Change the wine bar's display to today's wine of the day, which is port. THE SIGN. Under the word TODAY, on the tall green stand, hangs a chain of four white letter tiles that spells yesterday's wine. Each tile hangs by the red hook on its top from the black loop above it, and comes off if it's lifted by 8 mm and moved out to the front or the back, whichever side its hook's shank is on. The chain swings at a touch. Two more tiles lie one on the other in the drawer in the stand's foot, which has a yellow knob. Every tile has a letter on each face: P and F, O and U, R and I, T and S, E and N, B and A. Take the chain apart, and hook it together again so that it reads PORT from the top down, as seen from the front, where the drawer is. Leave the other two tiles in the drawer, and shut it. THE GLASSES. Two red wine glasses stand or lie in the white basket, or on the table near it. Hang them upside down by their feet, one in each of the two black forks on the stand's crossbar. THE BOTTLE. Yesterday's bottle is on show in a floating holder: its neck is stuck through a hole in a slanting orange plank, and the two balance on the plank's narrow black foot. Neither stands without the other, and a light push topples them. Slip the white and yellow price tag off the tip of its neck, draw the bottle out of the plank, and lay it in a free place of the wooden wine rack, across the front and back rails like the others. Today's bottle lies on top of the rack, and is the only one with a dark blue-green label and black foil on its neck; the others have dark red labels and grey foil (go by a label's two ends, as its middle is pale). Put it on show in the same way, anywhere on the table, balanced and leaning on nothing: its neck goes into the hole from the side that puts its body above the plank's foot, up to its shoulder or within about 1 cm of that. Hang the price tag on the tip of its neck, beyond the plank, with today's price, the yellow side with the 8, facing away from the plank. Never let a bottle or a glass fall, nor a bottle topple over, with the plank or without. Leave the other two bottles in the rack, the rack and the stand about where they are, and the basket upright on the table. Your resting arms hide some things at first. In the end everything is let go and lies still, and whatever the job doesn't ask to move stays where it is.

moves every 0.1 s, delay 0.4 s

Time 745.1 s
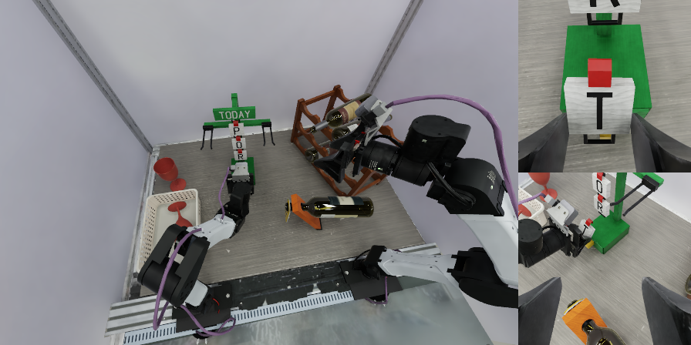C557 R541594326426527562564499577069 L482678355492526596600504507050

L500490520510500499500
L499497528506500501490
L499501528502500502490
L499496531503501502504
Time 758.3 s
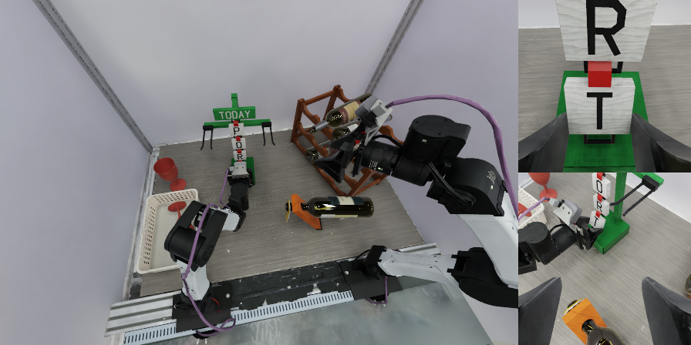C557 R541594326426527562564499577069 L481676368492504600600500508050

hold
L500499500501500500504
hold
hold
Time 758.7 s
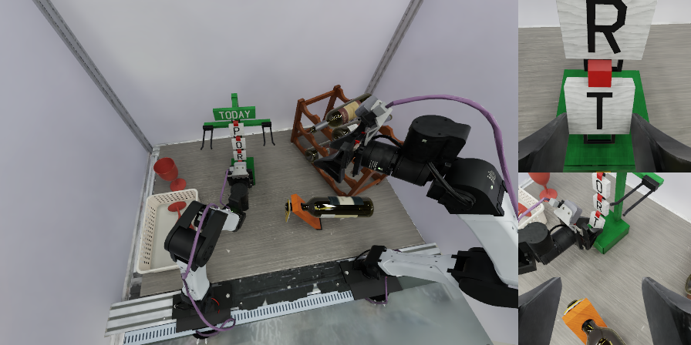C557 R541594326426527562564499577069 L481676368492504600600500508050

L500501500500500500490
hold
L500501500500500500504
hold
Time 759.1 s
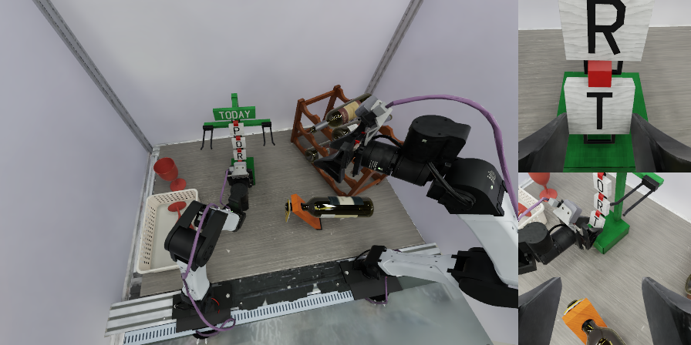C557 R541594326426527562564499577069 L481676368492503600600500508050

hold
L500500500500500500490
hold
L500500500501500500504
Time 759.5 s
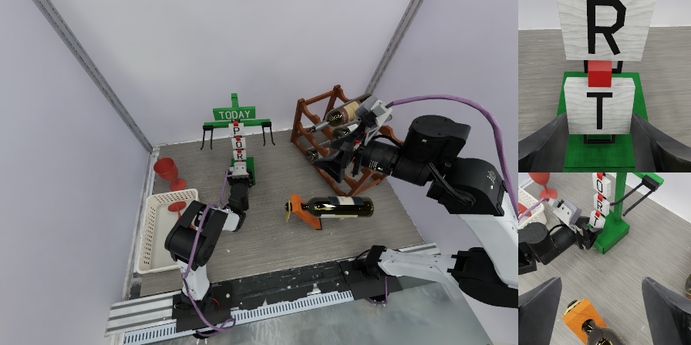C557 R541594326426527562564499577069 L481676368492502600600500508050

hold
hold
L500500500500500500490
hold
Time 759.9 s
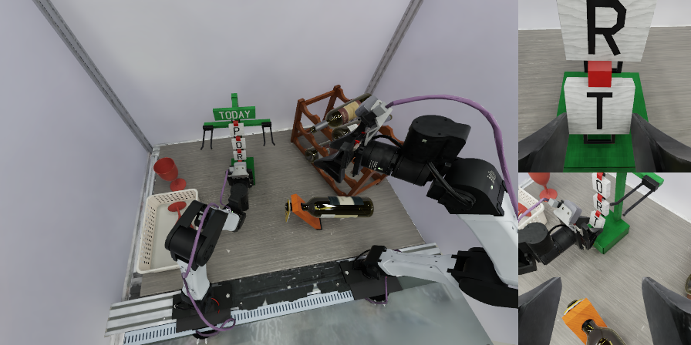C557 R541594326426527562564499577069 L481676368492502600600499508050

L501500500500500500504
hold
hold
L500499501501500500490
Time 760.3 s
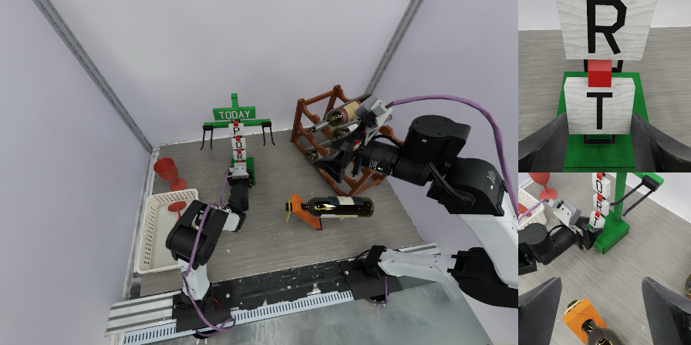C557 R541594326426527562564499577069 L481676368492502600600500508050

hold
L499500501501500500504
hold
hold
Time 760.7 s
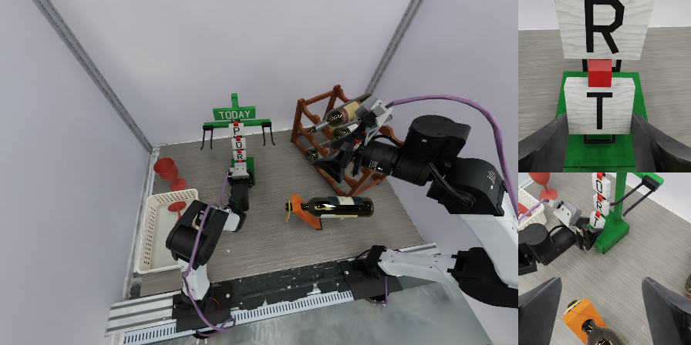C557 R541594326426527562564499577069 L481676368492502600600500508050

L500500500500500500490
hold
L500500500500500500504
hold
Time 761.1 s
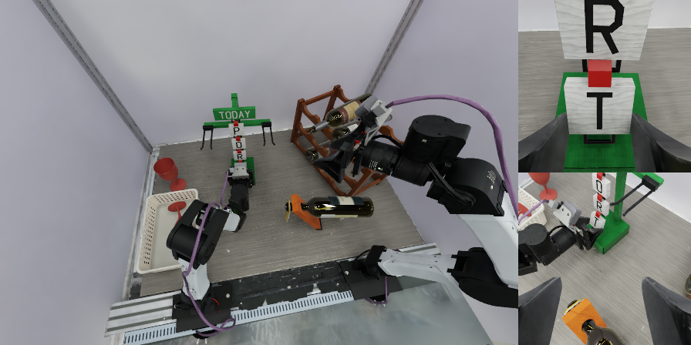C557 R541594326426527562564499577069 L481676368492501600600500508050

hold
L500500500500500500490
hold
L500500500501500500504
